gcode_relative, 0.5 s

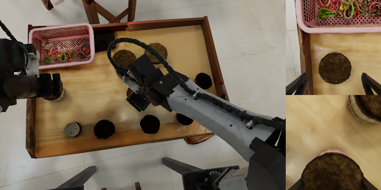R 325 -36 33, 21 21 -95, 72 -70 0, 67. L 363 265 86, 34 1 -94, 3 -100 0, 93. Camera 159 21 636, 26 -12 -96, -10 -99 10

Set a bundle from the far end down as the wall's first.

T1 G91 G1 X-0.3 Y0.6 Z0.3 A-0.1 B-0.2 C-0.1 S46.8
T2 G91 G1 X0.2 Y-0.3 Z-0.2
